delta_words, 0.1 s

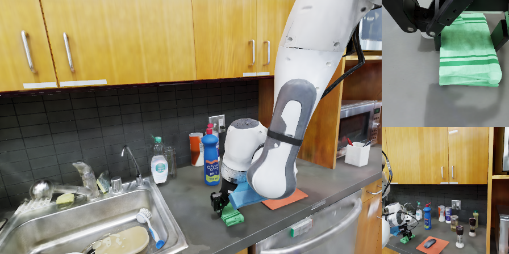R 96 427 562, -11 95 28, 94 2 33, 62. Camera 441, -2 21 98, 100 8 0

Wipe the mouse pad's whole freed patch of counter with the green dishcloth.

R right 18 down 2 near 25 tipnear 1 cw 1 tipright 1 close 40
